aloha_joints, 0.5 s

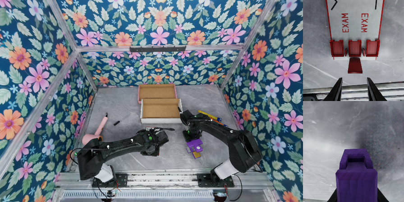R joints 27 90 59 -59 0 13, 228 -187 54, -4 -3 -100, 27 -96 2, 41. L joints -63 88 61 -58 -6 -58, 142 70 78, 12 -2 -99, -9 -100 1, 39. Camera -107 50 910, 61 1 -79, 0 -100 -2
[-1.101, 1.535, 1.062, -1.006, -0.103, -1.008, 0.40, 0.478, 1.576, 1.024, -1.034, 0.007, 0.234, 0.43]

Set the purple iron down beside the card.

[-1.101, 1.535, 1.063, -1.007, -0.103, -1.010, 0.41, 0.656, 1.710, 1.209, -1.031, 0.000, 0.394, 0.00]
